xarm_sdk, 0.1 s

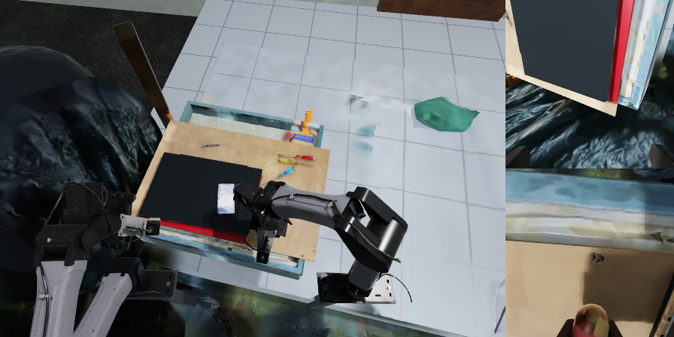R 157 -64 34, -1 -1 -100, 18 98 -2, 24. L 150 306 181, 49 -7 -87, -86 12 -50, 92. Camera -100 -36 914, 47 2 -88, 2 -100 -2
right.set_servo_cartesian([157.1, -64.3, 33.9, -179.1, -0.6, 169.7])
right.set_gripper_position(219)
left.set_servo_cartesian([149.9, 305.5, 180.5, -150.1, -0.2, -97.9])
left.set_gripper_position(847)

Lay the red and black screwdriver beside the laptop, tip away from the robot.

right.set_servo_cartesian([157.5, -60.3, 23.0, -179.2, 0.0, 169.7])
right.set_gripper_position(166)
left.set_servo_cartesian([149.6, 305.3, 180.3, -150.1, -0.2, -97.9])
